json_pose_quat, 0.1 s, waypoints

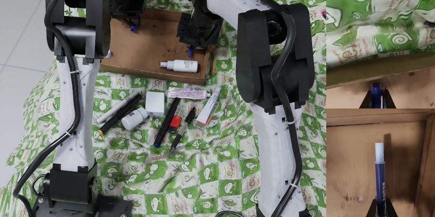R 467 36 48, 24 17 -96, 4 -99 -17, 9. L 512 203 49, 15 -18 -97, 1 -98 19, 14. Camera -118 -2 713, 49 10 -87, 20 -98 0
{"right": {"position": [0.467, 0.036, 0.048], "rotation": [0.085, -0.989, -0.009, -0.120], "gripper": 0.009}, "left": {"position": [0.512, 0.203, 0.049], "rotation": [0.092, 0.993, 0.014, 0.075], "gripper": 0.014}}

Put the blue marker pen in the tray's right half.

{"right": {"position": [0.469, 0.028, 0.036], "rotation": [0.066, -0.991, -0.002, -0.118], "gripper": 0.023}, "left": {"position": [0.508, 0.201, 0.042], "rotation": [0.087, 0.994, 0.013, 0.066], "gripper": 0.028}}
